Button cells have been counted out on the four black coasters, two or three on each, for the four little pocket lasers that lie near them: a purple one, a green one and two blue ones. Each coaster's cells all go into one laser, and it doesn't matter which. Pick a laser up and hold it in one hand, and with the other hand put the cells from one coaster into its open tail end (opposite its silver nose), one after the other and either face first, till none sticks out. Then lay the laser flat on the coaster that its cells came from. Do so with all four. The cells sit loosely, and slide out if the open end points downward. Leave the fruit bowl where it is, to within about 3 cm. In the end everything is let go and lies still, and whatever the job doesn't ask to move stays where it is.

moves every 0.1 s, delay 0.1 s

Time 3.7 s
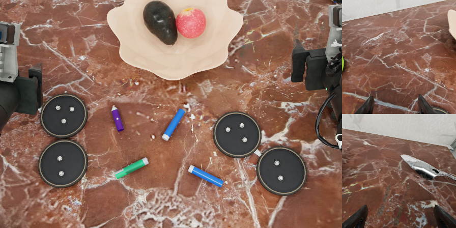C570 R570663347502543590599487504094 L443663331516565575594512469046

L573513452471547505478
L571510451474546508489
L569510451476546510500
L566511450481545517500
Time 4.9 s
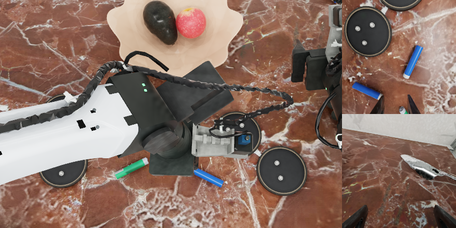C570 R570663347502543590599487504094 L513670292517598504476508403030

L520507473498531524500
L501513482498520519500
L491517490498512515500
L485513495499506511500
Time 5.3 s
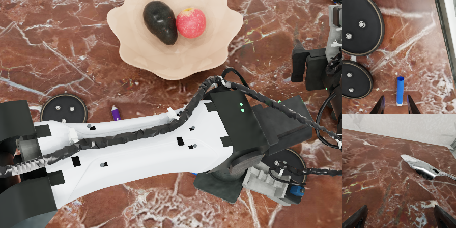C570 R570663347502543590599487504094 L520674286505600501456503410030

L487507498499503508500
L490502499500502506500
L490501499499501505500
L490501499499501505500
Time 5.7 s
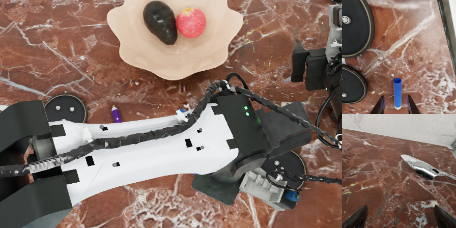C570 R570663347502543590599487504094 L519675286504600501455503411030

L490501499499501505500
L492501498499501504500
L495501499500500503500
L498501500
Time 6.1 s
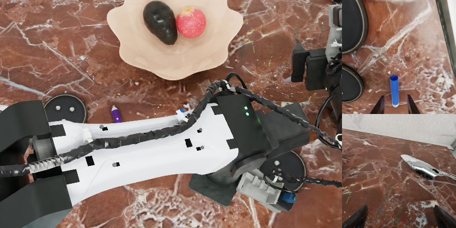C570 R570663347502543590599487504094 L517675286500600500454500411030

hold
hold
L502499500
L502498500
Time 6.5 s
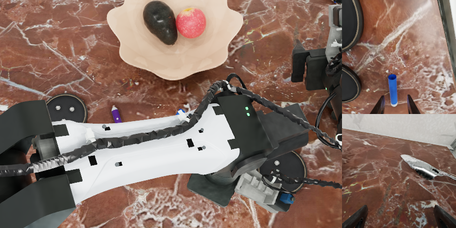C570 R570663347502543590599487504094 L517675286499600501454500411030

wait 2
L498507504
L495515508500501500500
L495521507
L493525506
L494524503
L497521502
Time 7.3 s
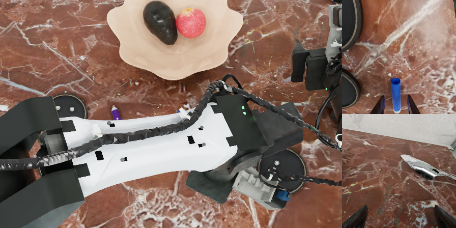C570 R570663347502543590599487504094 L516680287499600501453500412030

L498514502
L497510501
L496508501
L495507500
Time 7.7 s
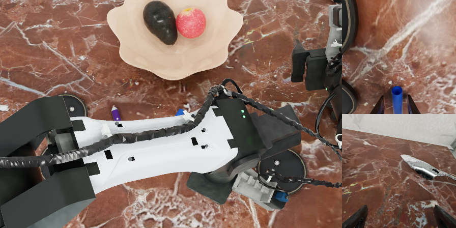C570 R570663347502543590599487504094 L517682288500600501453501412030

L494507500
L494507500
L495505500499500501478
L495505500499500501478
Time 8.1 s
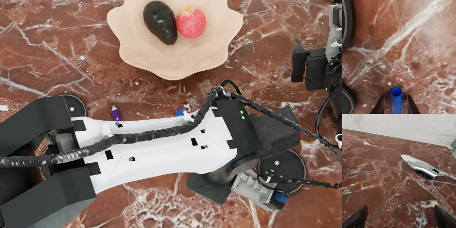C570 R570663347502543590599487504094 L516682288500600501453501412016

L495505500499500501489
L495505499499500501495
L494505499499499501495
L494505499
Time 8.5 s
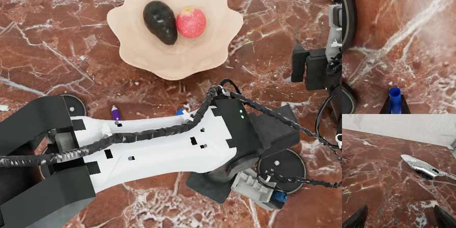C570 R570663347502543590599487504094 L517682288500600501453501412013

L492498497498499502504
L491491496498499503500
L514473504500497489500
L537455512502495475500
L540444520504488463500
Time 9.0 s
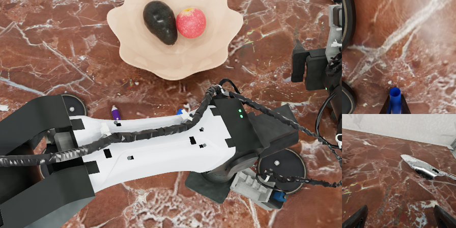C570 R570663347502543590599487504094 L517681289503600501454502411013

L535438524505481454500
R496501496497503502493 L519442525504474452500
R492502493494507503493 L514446527504471451500
R483502485487516507477 L515447529504469449500
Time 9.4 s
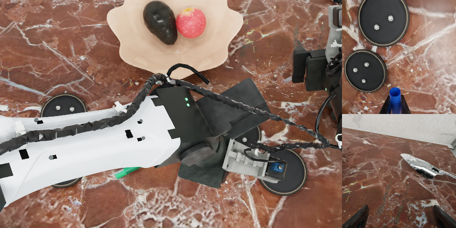C570 R568665344503548587599488503083 L517670295540591512484520403013

R476497480482523510481 L516443530505468446500
R474495475478532513469 L513439530506467445500
R478501467472538513478 L510435531506467444500
R483512457467542513466 L503450524502468451500
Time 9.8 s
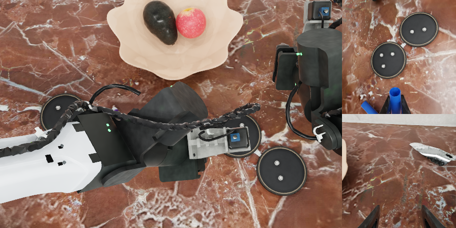C570 R554661342509562578599500488048 L514666299562573528519521404013

R486519450464543512476 L495465516497469458500
R488523444463542512488 L496477508494476468500
R487520441464541513500 L499482505494482476500
R482515441465540516500 L509473507499489480500
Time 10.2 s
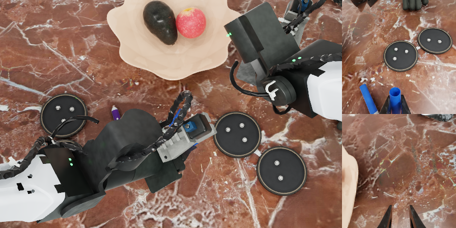C570 R543665332519585550588508454024 L507669300567563540546506412013

R476512442466539519500 L512470507502494483500
R473510443467538519500 L513470507504497486500
R471508444468536519500 L512473506504498488500
R476511453473529515500 L511474505505499489500
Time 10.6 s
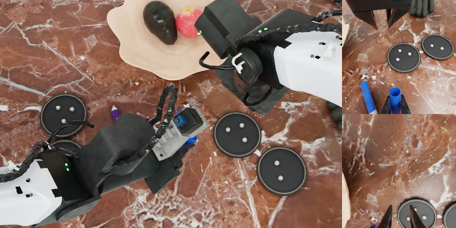C570 R532667320509598519565509424024 L508668300568560542551501414013

R482514461478523511500 L511475505505499490500
R491518472484515506500 L509477504504499491500
R497520480489509502500 L507482503503500493500
R502516484492505499500 L505489502502500496500
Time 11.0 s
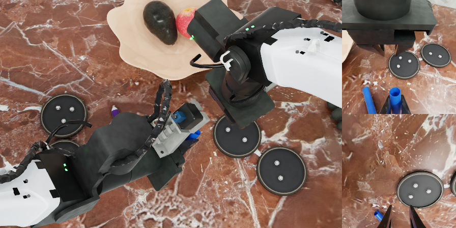C570 R526671314499600505550505413024 L510663302572554544552500415013

R504510487494503497500 L503495501
R504505489495502497500 L502499500
R505503490496501497500
R506503489495500496500
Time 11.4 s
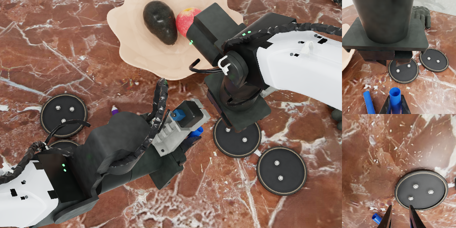C570 R525673313497600504548505412024 L510662302573552545552500415013

R507503489495500496500
R507503489495500496500
R506502491496500497500
R504502494498500498500
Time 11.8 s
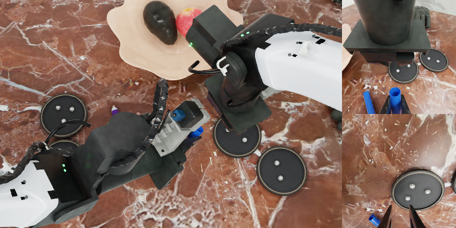C570 R526674312500600501548501412024 L510662302573552545552500415013

R503501496
R502501498
hold
hold
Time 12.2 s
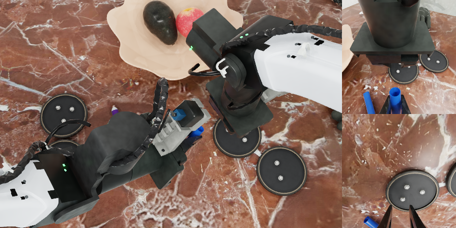C570 R527674310501600500548500412024 L510662302573552545552500415013

hold
L499502499
L499502499
R498503498
R495506495 L499502500
R495510496
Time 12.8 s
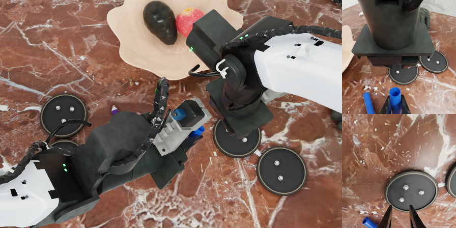C570 R527675309501600499548498412024 L511662302573552545552500415013

R495511500
R497509504
R497507504
R498506504
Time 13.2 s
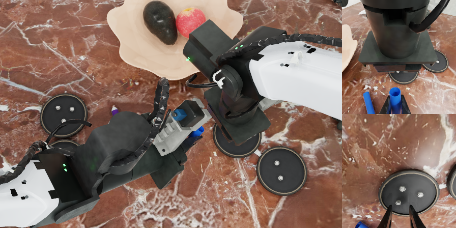C570 R526677308501600499548499412024 L510662302573552545552500415013

R498506503
R499506503
R499505502
R499504503
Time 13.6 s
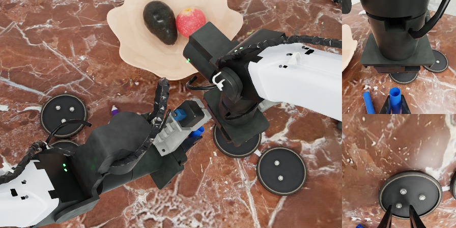C570 R526679308501600500548499412024 L510662302573552545552500415013

R499503503
R499502503
R499502503
R500502502
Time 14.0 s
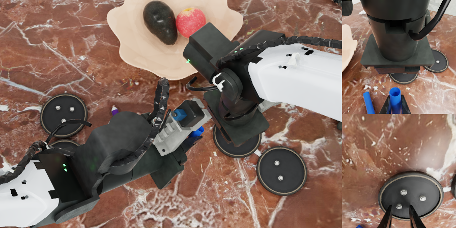C570 R526679308501600500548500412024 L510662302573552545552500415013

R500502502
hold
hold
hold
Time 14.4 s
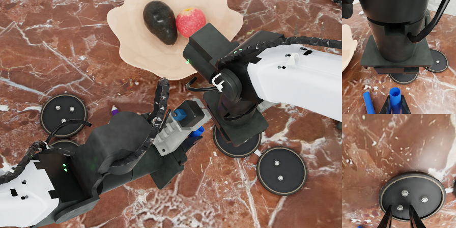C570 R526679309500600500548500412024 L510662302573552545552500415013

hold
hold
R500500500500500500483
R500501500500500500483
R500501500500500500492
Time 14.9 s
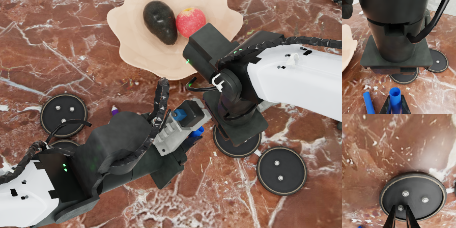C570 R526679309500600500548500412006 L510662302573552545552500415013

hold
R500493500
R500485500
R500462500499500500508
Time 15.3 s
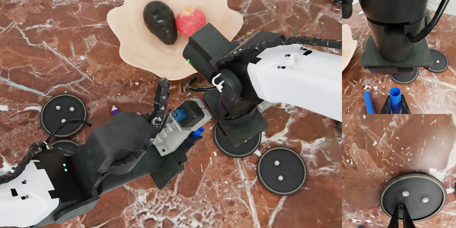C570 R526679308501600500548500412006 L510662302573552545552500415013

R500438500
R492423500497500509500
R489419494492499517500
R485432484483498527500
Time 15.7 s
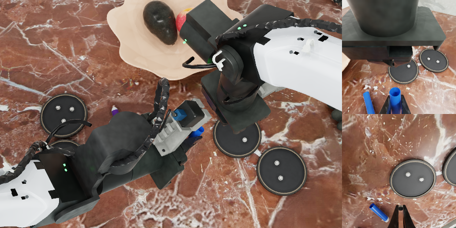C570 R523662311495600499547502412006 L510662302573552545552500415013

R480444478477496534500
R475462474478495533500
R470471474482494530500
R470482478490495522500
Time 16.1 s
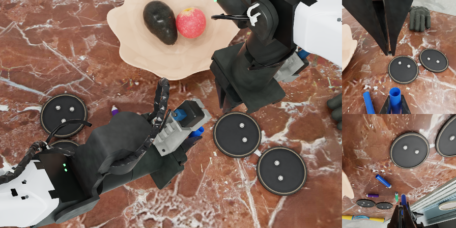C570 R519652307467592479546497411006 L510662302573552545552500415013

R473492481494496515500
R481495487497497510500
R486493492499498508500
R490490497500499507500
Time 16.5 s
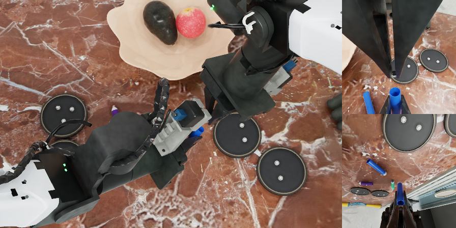C570 R515652303462589475549497413006 L510662302573552545552500415013

R492491497500499506500
R493491497500499505500
R494491497500499505500
R495492497500499504500
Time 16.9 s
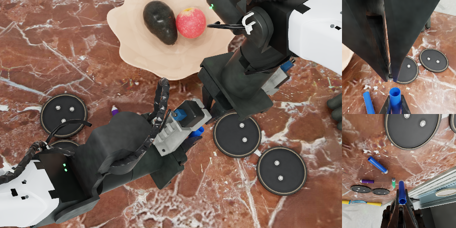C570 R514652303460588475549497413006 L510662302573552545552500415013

R496492498501499503500
R498493499
R499495500
R500497501
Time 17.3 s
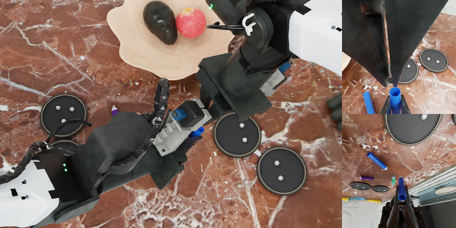C570 R513650303458587475550499413006 L510662302573552545552500415013

hold
hold
hold
R498504498
R496508494
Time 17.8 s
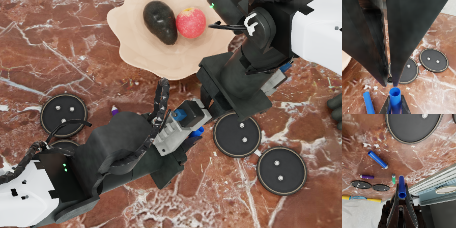C570 R513650303458587475550499413006 L510662302573552545552500415013

R495510494
R496510495
R498507499
R499505500
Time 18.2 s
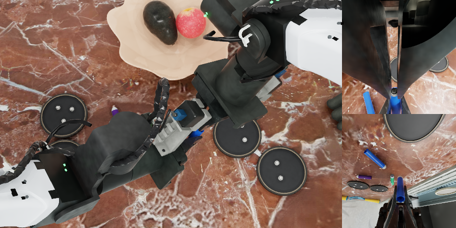C570 R511653301458587475551500414006 L510662302573552545552500415013

R500503500
R501502500
R501502499
R501502499
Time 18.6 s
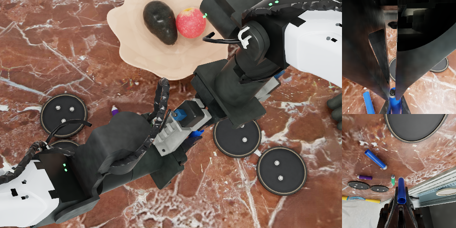C570 R511653301458587475550500414006 L510662302573552545552500415013

R501502499
hold
hold
hold
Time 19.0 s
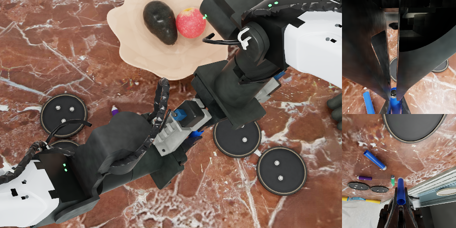C570 R511653301458587475550499413006 L510662302573552545552500415013

R501501500500500500518
R501501500500500500518
R501500501500500500510
hold
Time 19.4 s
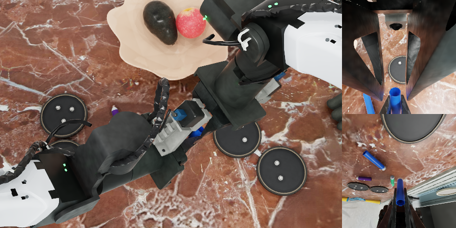C570 R511654301458587475550499413024 L510662302573552545552500415013

hold
hold
R507496505
R513492509
R524496512503500495500
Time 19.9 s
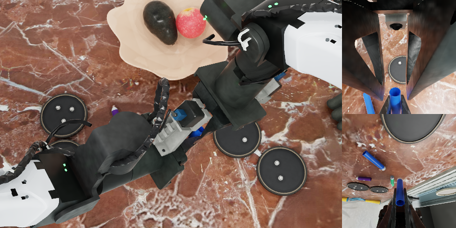C570 R512654301458587475549498413024 L510662302573552545552500415013

R532499514506500491500
R539520509513499480500
R544539505518499471500
R546556502520500466500
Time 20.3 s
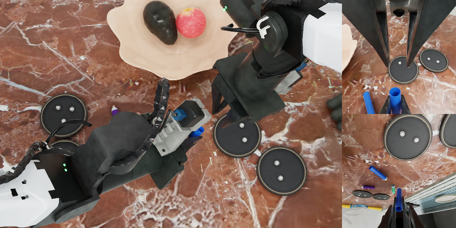C570 R523657303471594483548499412024 L510662302573552545552500415013

R542561505521501465500
R528549512518502476500
R516537517514503486500
R507523518509503493500
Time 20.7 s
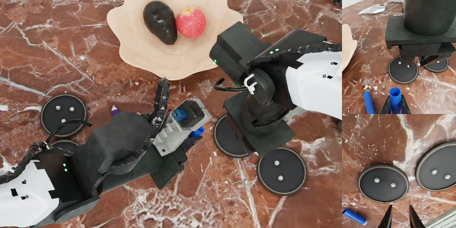C570 R533673302497600497549499413024 L510662302573552545552500415013

R503518513505502495500
R503514508503502496500
R504513504501501496500
R505514501500501496500
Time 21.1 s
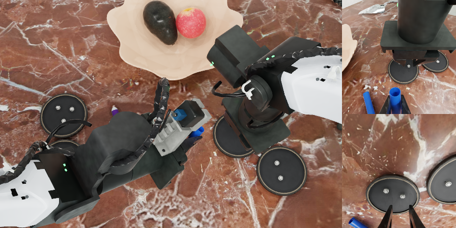C570 R532675304497600501548503412024 L510662302573552545552500415013

R506514500499501495500
R506514499499501495500
R507514499499501495500
R507512498499501496500
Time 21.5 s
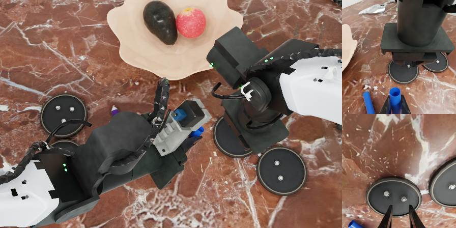C570 R532676304497600501548503412024 L510662302573552545552500415013

R506511498499501496500
R506510499499501496500
R505509500499500496500
R505508499499500496500
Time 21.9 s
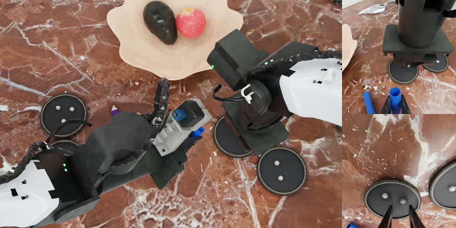C570 R532677304497600501548503412024 L510662302573552545552500415013

R506508499499500496500
R505508499499500496500
R504505499499500497500
R502503500
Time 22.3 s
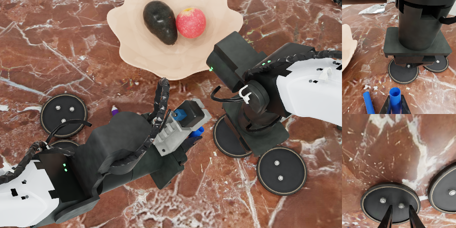C570 R533679304500600500548500412024 L510662302573552545552500415013

hold
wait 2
R500501500
R500503500
R500502500500500500483
